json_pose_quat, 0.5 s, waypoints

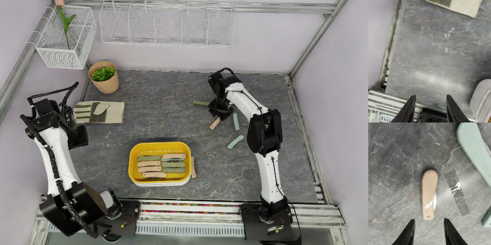R 418 -127 60, -2 -1 -100, -65 -76 3, 39. L 215 427 192, 23 8 -97, 31 -95 0, 40. Camera -96 43 936, 48 -1 -88, 2 -100 2
{"right": {"position": [0.418, -0.127, 0.060], "rotation": [0.010, 0.939, -0.344, -0.009], "gripper": 0.039}, "left": {"position": [0.215, 0.427, 0.192], "rotation": [0.019, -0.980, -0.157, -0.121], "gripper": 0.040}}

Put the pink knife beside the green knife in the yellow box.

{"right": {"position": [0.421, -0.130, 0.013], "rotation": [0.007, 0.934, -0.357, -0.005]}, "left": {"rotation": [0.020, -0.980, -0.157, -0.122]}}
